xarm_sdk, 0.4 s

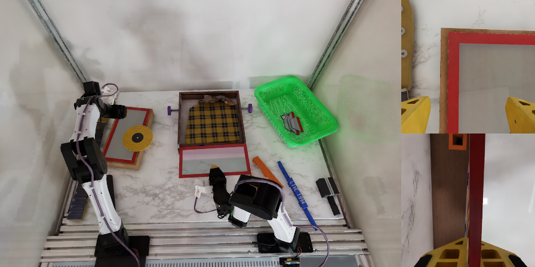R 286 -49 74, 98 18 -10, 9 6 99, 2. L 555 391 119, 51 -13 -85, -15 -99 5, 60. Camera -104 1 986, 52 0 -85, -2 -100 -1
right.set_servo_cartesian([285.7, -49.2, 73.6, 95.8, 2.6, 100.5])
right.set_gripper_position(14)
left.set_servo_cartesian([554.7, 391.3, 119.4, 176.4, -31.6, -6.9])
left.set_gripper_position(547)

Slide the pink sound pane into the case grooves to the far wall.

right.set_servo_cartesian([285.8, -47.1, 79.1, 95.4, 2.4, 100.5])
right.set_gripper_position(151)
left.set_servo_cartesian([554.5, 391.1, 119.5, 176.4, -31.7, -7.0])
left.set_gripper_position(551)
